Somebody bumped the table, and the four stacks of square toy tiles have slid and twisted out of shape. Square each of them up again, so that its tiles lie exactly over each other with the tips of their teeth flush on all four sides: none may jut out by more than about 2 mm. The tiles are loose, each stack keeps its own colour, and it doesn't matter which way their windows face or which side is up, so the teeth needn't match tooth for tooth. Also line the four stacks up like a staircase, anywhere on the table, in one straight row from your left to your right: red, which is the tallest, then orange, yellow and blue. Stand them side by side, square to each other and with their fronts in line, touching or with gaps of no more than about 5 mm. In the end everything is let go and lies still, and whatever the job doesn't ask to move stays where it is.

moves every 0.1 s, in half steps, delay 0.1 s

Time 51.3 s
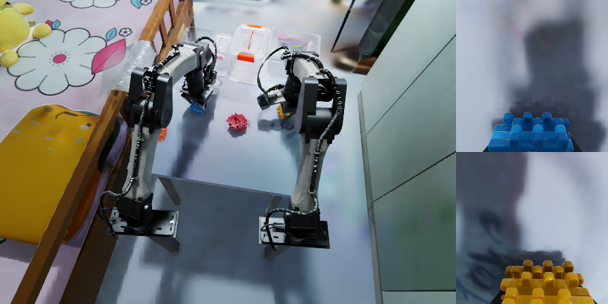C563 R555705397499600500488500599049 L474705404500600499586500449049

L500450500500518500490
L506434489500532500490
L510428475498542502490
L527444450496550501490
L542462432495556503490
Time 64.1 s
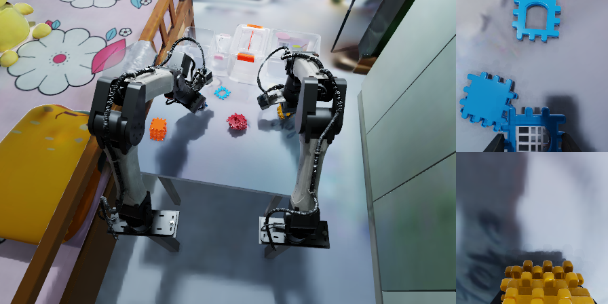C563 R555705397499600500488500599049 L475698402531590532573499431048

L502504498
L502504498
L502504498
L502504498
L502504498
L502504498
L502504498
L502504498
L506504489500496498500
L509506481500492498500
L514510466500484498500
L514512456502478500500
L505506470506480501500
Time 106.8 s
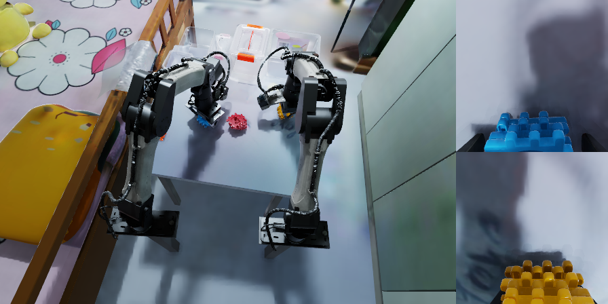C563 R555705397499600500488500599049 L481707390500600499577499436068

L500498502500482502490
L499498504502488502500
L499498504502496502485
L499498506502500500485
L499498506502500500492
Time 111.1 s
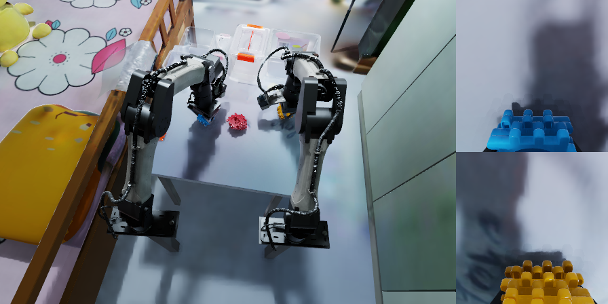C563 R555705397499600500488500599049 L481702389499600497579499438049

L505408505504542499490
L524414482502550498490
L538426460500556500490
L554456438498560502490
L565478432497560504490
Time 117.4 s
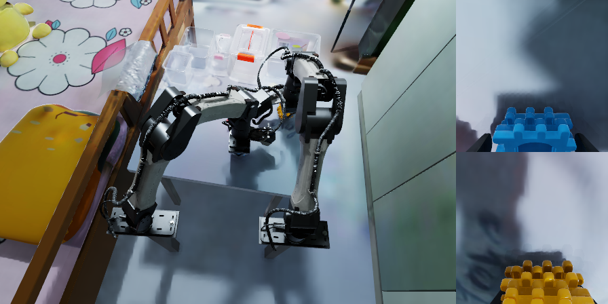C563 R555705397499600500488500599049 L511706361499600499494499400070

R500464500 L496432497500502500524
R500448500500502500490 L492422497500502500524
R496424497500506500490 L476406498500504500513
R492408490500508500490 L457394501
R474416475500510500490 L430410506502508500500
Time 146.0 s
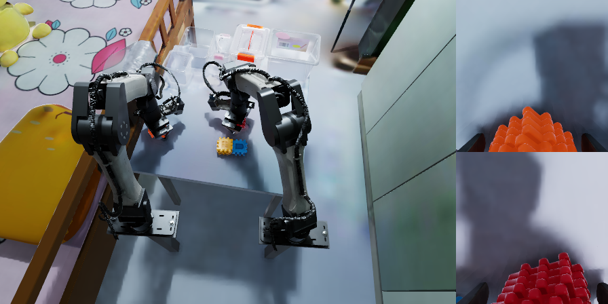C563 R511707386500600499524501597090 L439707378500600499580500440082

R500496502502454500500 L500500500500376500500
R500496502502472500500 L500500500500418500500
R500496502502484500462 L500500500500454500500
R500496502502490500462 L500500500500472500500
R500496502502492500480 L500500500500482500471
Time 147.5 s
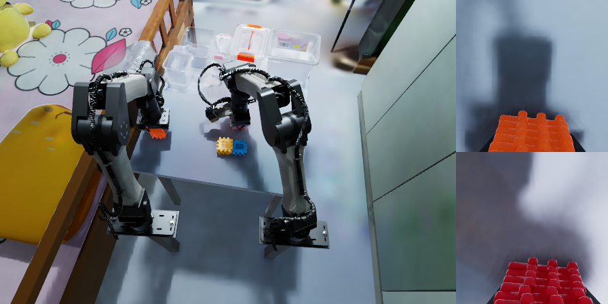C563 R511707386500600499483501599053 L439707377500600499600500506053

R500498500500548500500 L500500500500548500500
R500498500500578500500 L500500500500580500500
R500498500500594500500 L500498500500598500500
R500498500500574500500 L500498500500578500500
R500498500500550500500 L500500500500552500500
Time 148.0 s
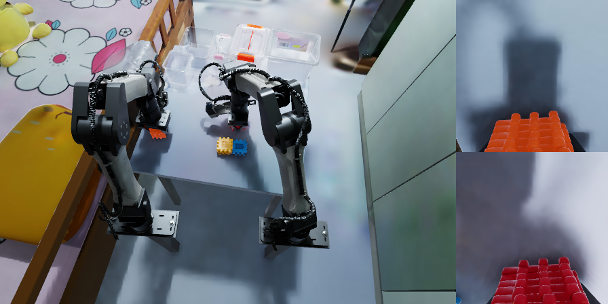C563 R511707386500600500519500598053 L439707377500600499596500471053

R500498500500530500505 L500498500500532500504
R500498500500520500505 L500498500500522500500
R500498500500490500500 L500498500500492500500
R500498500500462500500 L500500500500466500500
R500498500500454500495 L500500500500456500496
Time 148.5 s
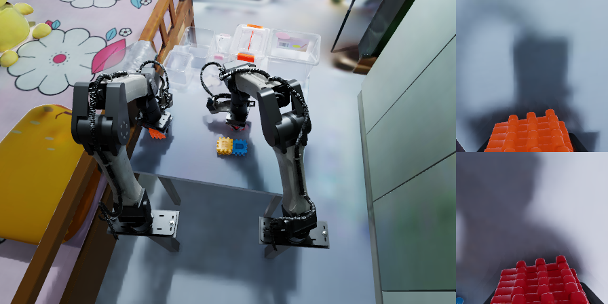C563 R511707386500600500519500598056 L439707377500600499596500471056

R500498500500454500495 L500500500500456500500
R500498500500454500500 L500498500500454500500
R500498500500448500500 L500500500500448500500
R500498500500460500500 L500498500500460500500
R500498500500474500500 L500498500500472500500
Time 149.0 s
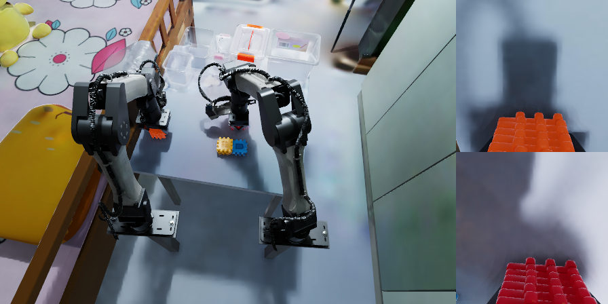C563 R511707386500600499496501600053 L439707377500600499600500494053

R500498500500484500530 L500500500500484500529
R500498500500488500530 L500500500500488500529
R500498500500530500516 L500500500500530500516
R500498500500570500500 L500498500500570500500
R500498500500606500500 L500500500500606500500
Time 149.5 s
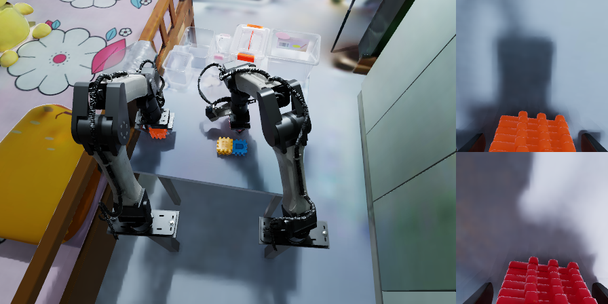C563 R511707386500600500500500600082 L439707377500600499599500490082

R500498500500624500500 L500500500500626500500
R500498500500634500500 L500498500500636500500
R500498500500638500500 L500500500500642500500
R500498500500642500500 L500500500500644500500
R500498500500642500500 L500500500500646500500
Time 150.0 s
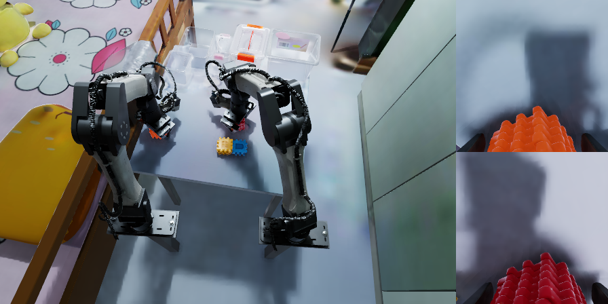C563 R511707386500600500574500567082 L439707377500600499559500419082

R500498500500644500500 L500498500500646500500
R500498500500644500500 L500498500500646500500
R500498500500606500500 L500500500500608500500
R500498500500568500500 L500500500500570500500
R498498500500536502500 L500498500500538500500
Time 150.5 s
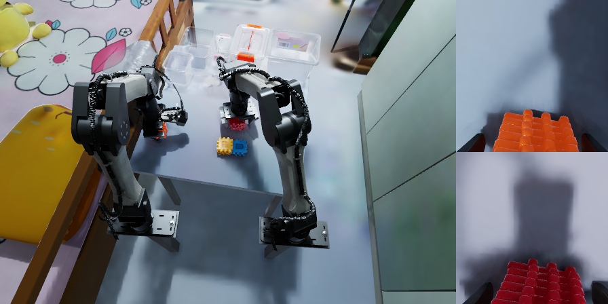C563 R511707386500600500600500509082 L439707378500600499499499400082

R498498500500520502500 L500498500500522500500
R498498500500512502500 L500498500500514500500
R498498500500508502500 L500500500500508500500
hold
hold
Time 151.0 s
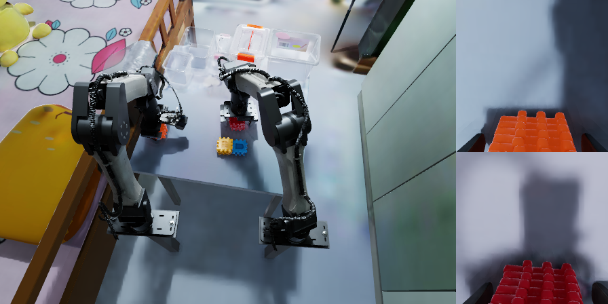C563 R511707386500600500600500502082 L439707378500600499490499401082

hold
hold
R500498500500510500480 L500500500500506500481
R500498502500520500480 L500502500500516500481
R500500502500518500489 L500502500500516500489
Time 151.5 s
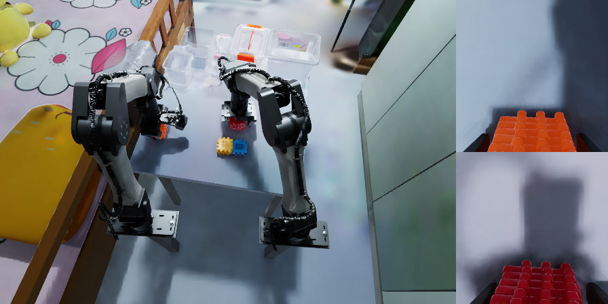C563 R511707386500600500600500497063 L439707378500600499486499401063

R500500500500512500500 L500502500500510500500
R500500502500504500485 L500502500500504500485
R500500502500500500485 L500502500500500500485
R500498502500500500492 L500502500500500500492
hold
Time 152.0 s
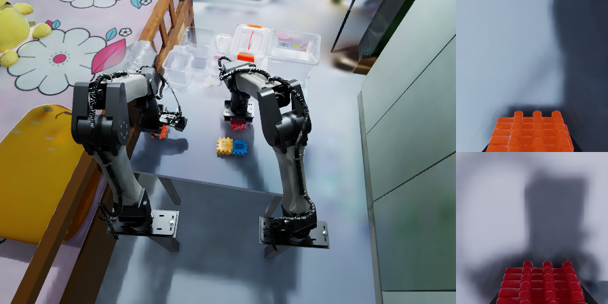C563 R511707386500600500600500493050 L439707378500600499484499401050

R500500502500500500489 L500502500500500500489
R500498502500498500489 L500502500500500500489
R500498502500500500490 L500502500500500500490
hold
R500498498 L500498500
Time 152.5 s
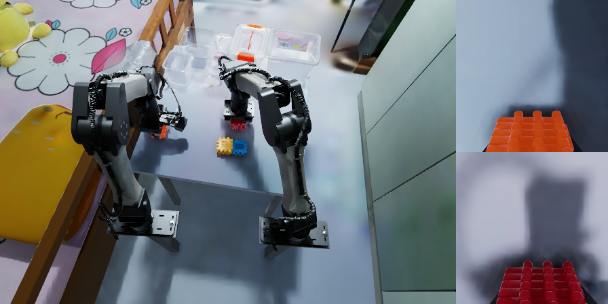C563 R511707387499600501600501493049 L439707378500600499484499401049

R501496496 L500496500
R501490496 L500488500
R501484496 L500482500
R501484496 L500482500
R501488496 L500482500
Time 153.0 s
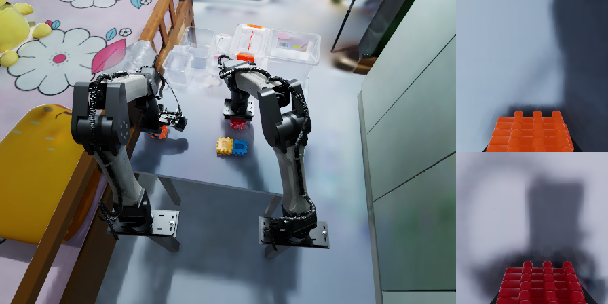C563 R510706387500600500600500493049 L439707378500600499484499401049

R501492494 L500482500
R501492496 L500482500
R501494496 L500482500
R501494496 L500482500
R500494498 L501484504
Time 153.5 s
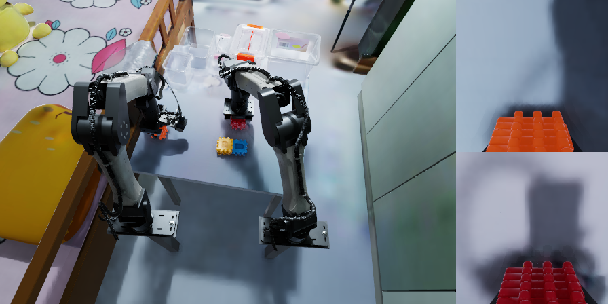C563 R511706386500600500600500493049 L439706377500600497484497401049

R500494498 L501486506
R500494500 L501490506
R500494500 L501492506
R500494500 L501498504
R500494502
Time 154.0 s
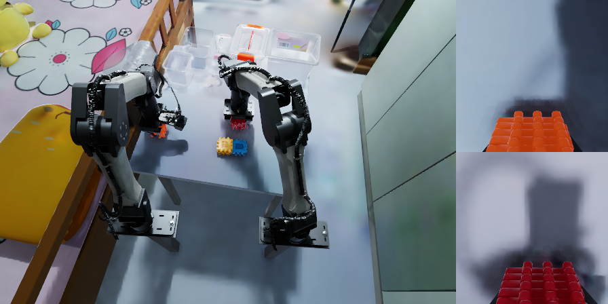C563 R511706386500600499600500493049 L439705377500600499484499401049

R500494502
R500494502
R500488502502486500490 L502492500
R502480502502468500490 L504482501
R504474503502454500490 L513470496
R505468505504446501490 L521462494
R509468506504442501490 L542470481498494500490
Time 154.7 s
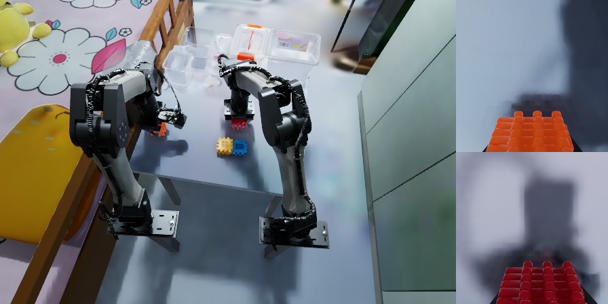C563 R511704386500600499600500508049 L439701378500600500483500401049

R513470506502440500490 L564482473498492500490
R517476507502442500490 L580494463496488499490
R517480507502442500490 L583504458496484501490
R515484505502454500490 L562512458494484501490
R513484504502454500490 L559518454492482501490
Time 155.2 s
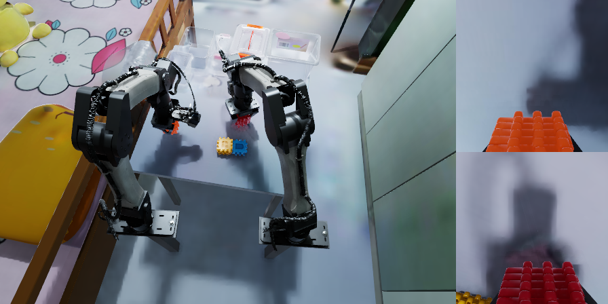C563 R514701387500600499591501541049 L456697374500600503483503402049

R515484507502452500490 L561518452491480503490
R513484508504458501490 L554516459494482501490
R515484509504456501490 L563518456494484501490
R515484509504454501490 L558520458493482503490
R513486508504460501490 L549520462493482503490
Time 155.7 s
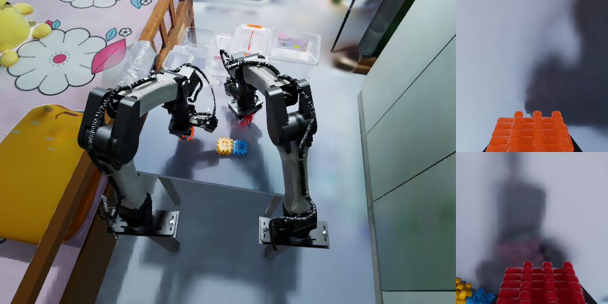C563 R517700387500600499579501561049 L469697369501600502487502401049

R515488509502456500490 L547524466493484503490
R515488509502456500490 L538526470493486503490
R513488508502460500490 L529528475495486503490
R507492505502472500490 L526532478495490503490
R504492503502482500490 L524534482495490503490
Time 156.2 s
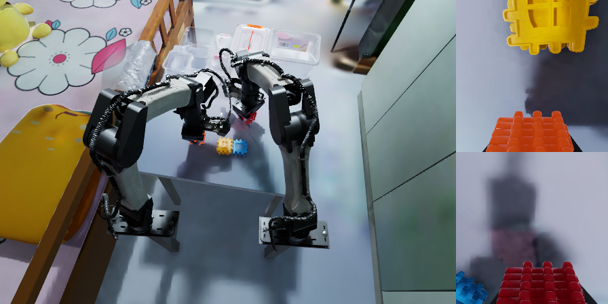C563 R519699388500600499565501576049 L477697365501600502490502400049

R502494502502490500490 L519536485495492503490
R502494502502492500490 L516538489495492503490
R502494502502494500490 L516540491495492503490
R500494502 L514542492495494503490
R500494502 L516540493495494503490
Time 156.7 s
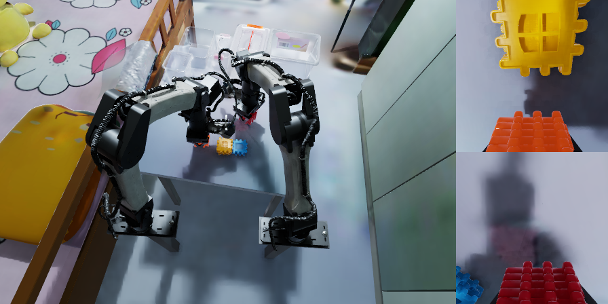C563 R519699388500600499562501578049 L479698363500600501491501400049

R500494502 L515540495496494501490
L515538497498494502490
L515536497498494502490
L511534496
L509534497
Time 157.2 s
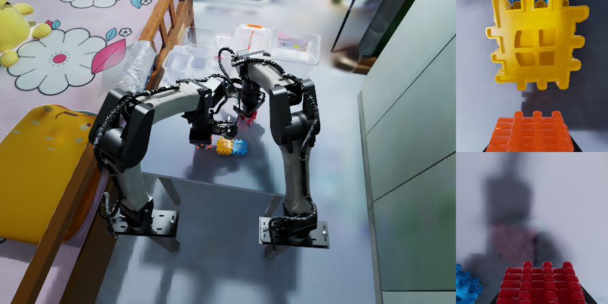C563 R519698389500600499562501579049 L481699363500600501492501400049

L504534499
L504532499
L504532499
L505528497
L501520496
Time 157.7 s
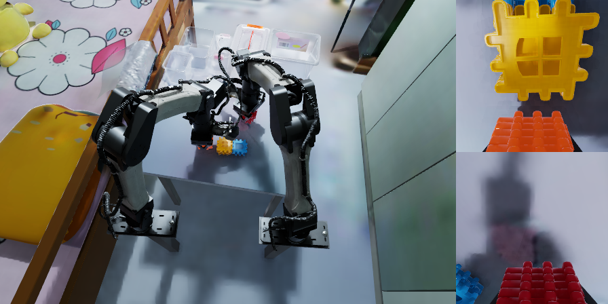C563 R519698389500600499562501579049 L482702363500600500493500400049

L499510496
L498504498
hold
hold
L500504498
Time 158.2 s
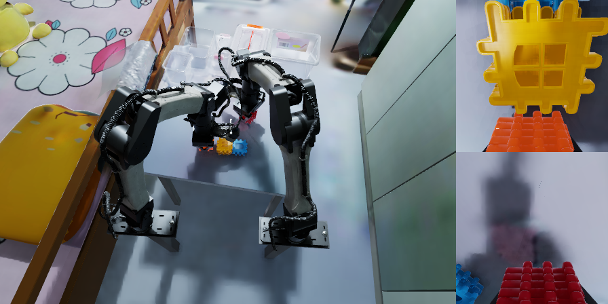C563 R519698389500600499562501579049 L482703363500600500494500400049

L505506497
L509508497
L511510496
L513510498
L513510498
L510508500
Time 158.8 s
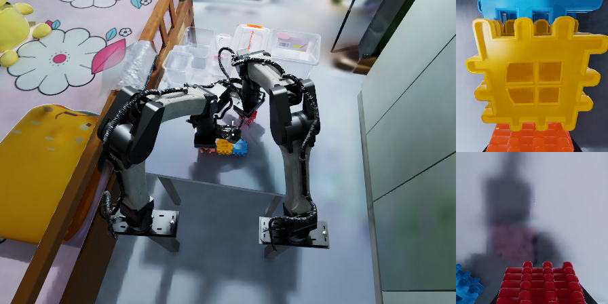C563 R519698389500600499562501579049 L484705362499600499494499400049

L510506500
L508504499
L506504499
L504502501
hold
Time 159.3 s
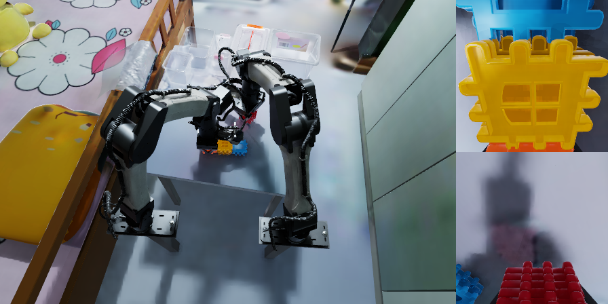C563 R519698389500600499562501579049 L485706362499600500494500400049

hold
hold
L500502500500500500509
hold
L500502500500498500514
hold
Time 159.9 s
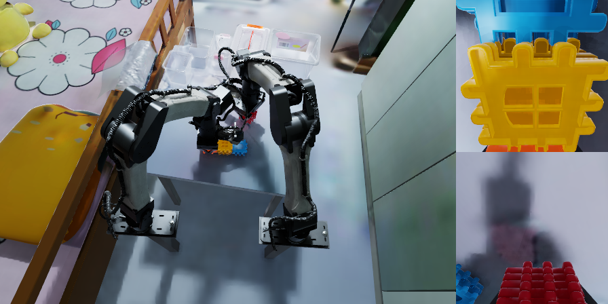C563 R519698389500600499562501579049 L485706362500600500495500400058

L500502500500498500495
L500502498500500500495
L500502498500502500495
hold
L500500500500500500522
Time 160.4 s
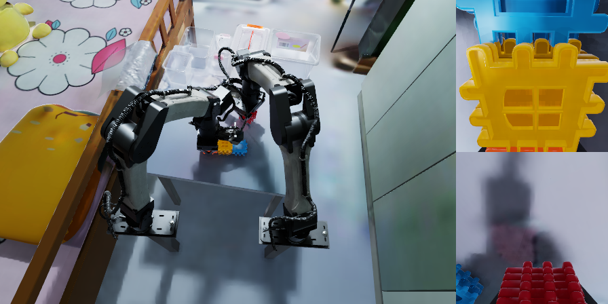C563 R519698389500600499562501579049 L485707362500600500495500400058

L500498500500498500524
L500498500500498500513
hold
hold
hold
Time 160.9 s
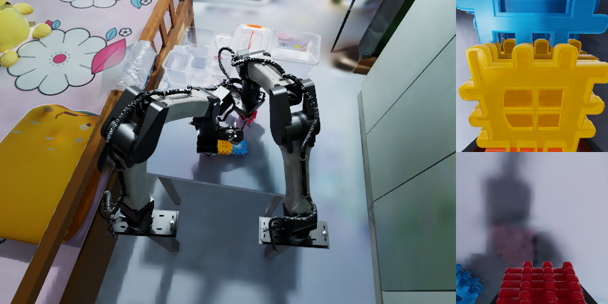C563 R519698389500600499562501579049 L485707362500600500495500400075

L498494502500500500519
L496492501500500500519
L492484501500500500510
L486476501
L477462502
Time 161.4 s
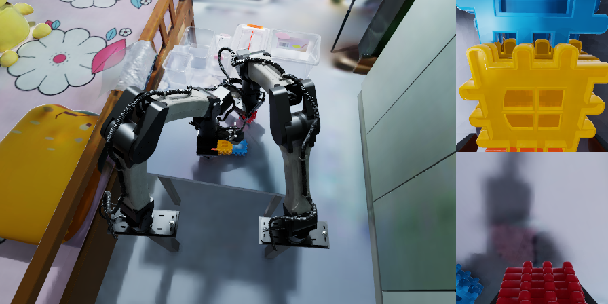C563 R519698389500600499562501579049 L485707362500600500495500400093

L471450501
L463436502
L459428505
L448418509
L437412513502506498500
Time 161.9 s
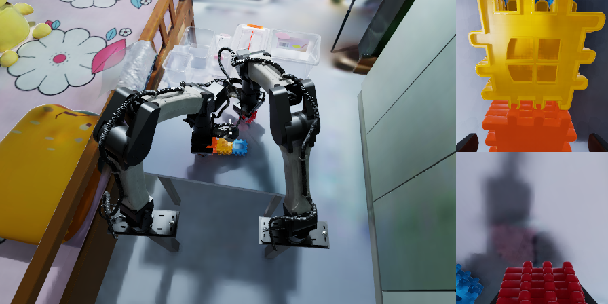C563 R519698389500600499562501579049 L478700362499600498498498400093

L451424512502506498500
L454432516502494498500
L452442516500480500500
L445446523502466500500
L438448532502456498500
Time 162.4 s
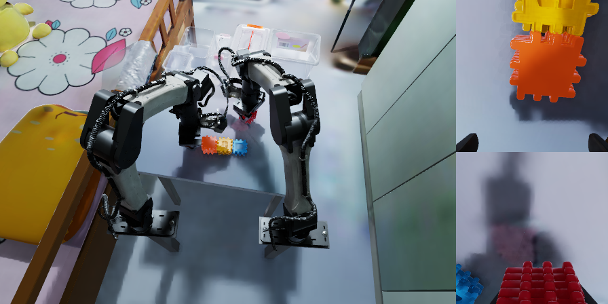C563 R519698389500600499562501579049 L468693366499600498510498401093

R500492500 L440450532504452499500
R500482500 L441448532504450499500
R496468497500494500490 L444450531504448499500
R493458495500488500490 L442452530502448498500
R473458481500480500490 L442458530502446500500
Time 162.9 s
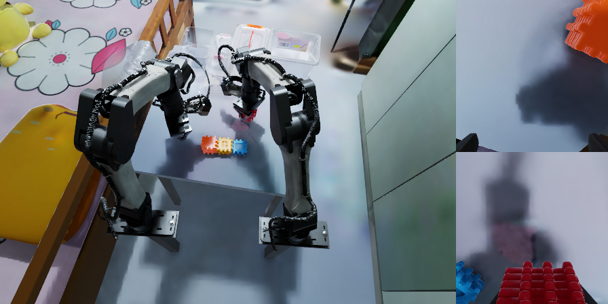C563 R519695389499600500561500579049 L458689372500600499538500407093

R454460472500474500490 L442460530500446500500
R432470460500468500490 L444468527498450500500
R415478454500464500490 L447472523496452501500
R426484460500468500490 L456476517496462501500
R430488461500470500490 L460476517496462499500
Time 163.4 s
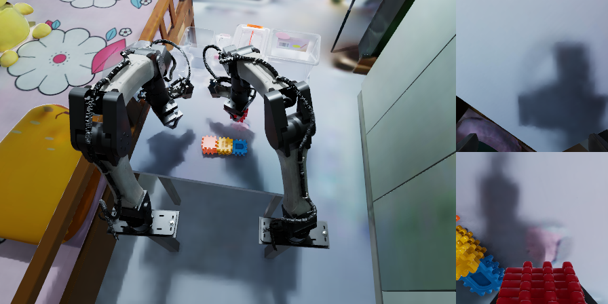C563 R507691383500600499547501588049 L448684379500600500564500423093

R430490461500470500490 L458474519498462500500
R435490466502472500490 L458476517498464500500
R427490463502470500490 L456474519498462500500
R423494462502468500490 L456474519498462500500
R431496465500472500490 L460474517498464500500
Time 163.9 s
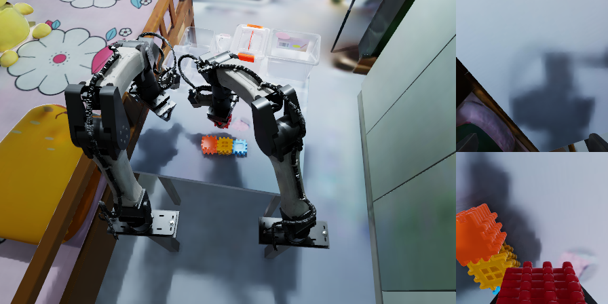C563 R492689376499600500529500596049 L440682383500600500581500441093

R427500463500470500490 L458476517498464500500
R428508461496470497490 L459476515496464499500
R436516462495472495490 L461476513496466499500
R432526460493474495490 L465478512498476500500
R431536455491476492490 L468478509498486500500
